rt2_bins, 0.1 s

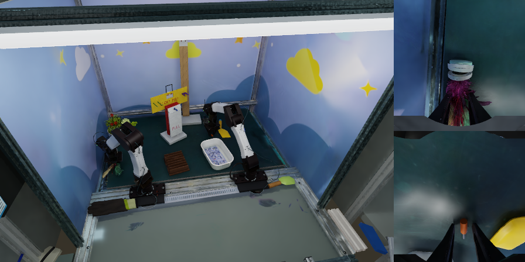R 435 -161 17, 0 0 -100, 37 -93 0, 33. L 251 510 21, 40 13 -91, 8 -99 -11, 30. Camera -795 143 1051, 77 -12 -62, -15 -99 0

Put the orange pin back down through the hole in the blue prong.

0 128 128 128 128 128 128 164 128 128 128 128 128 128 187
